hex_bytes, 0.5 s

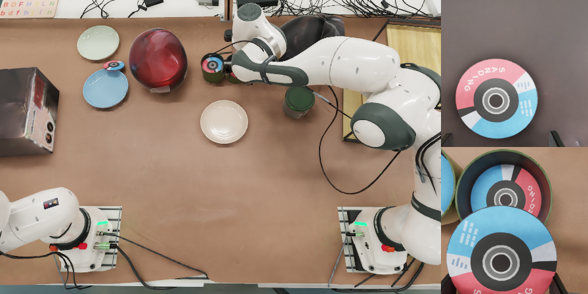R 65 925 625, -1 100 9, 99 0 11, 88. L -911 821 371, 0 100 -1, 99 0 16, 88. Camera 1038, -2 95 32, 100 2 0

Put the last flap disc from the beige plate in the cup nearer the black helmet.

80080080080080080034A7FC7B485B800800800000
